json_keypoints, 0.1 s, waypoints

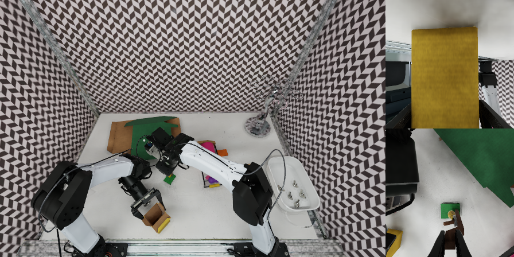R 296 64 130, 19 31 -93, 85 -52 0, 14. L 116 95 86, -64 -62 -45, 69 -72 0, 72. Camera -42 -53 797, 64 0 -77, 0 -100 -1
{"right": {"points": [273.0, 27.9, 242.4, 280.8, 73.4, 130.3, 310.3, 55.5, 130.4]}, "left": {"points": [193.5, 168.6, 140.5, 148.2, 61.2, 86.1, 84.5, 128.1, 85.7]}}

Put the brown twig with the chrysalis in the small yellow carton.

{"right": {"points": [272.9, 28.4, 243.0, 285.8, 70.6, 130.8, 305.4, 58.5, 130.8]}, "left": {"points": [194.1, 167.9, 140.9, 148.4, 60.9, 86.6, 85.4, 127.0, 86.2]}}
